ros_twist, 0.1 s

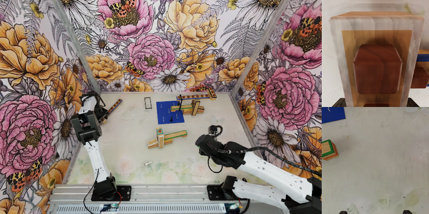R 196 -197 171, 64 -7 -76, -13 -99 -2, 54. L 439 454 31, 0 -1 -100, 89 -45 1, 54. Camera -124 54 866, 64 -1 -77, -1 -100 1

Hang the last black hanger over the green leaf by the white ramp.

right_twist: {linear: {x: 0.000, y: 0.000, z: 0.000}, angular: {x: 0.00, y: 0.00, z: 0.00}}
right_gripper: {position: 0.054}
left_twist: {linear: {x: 0.055, y: -0.042, z: 0.145}, angular: {x: 0.12, y: -0.17, z: -0.19}}
left_gripper: {position: 0.055}
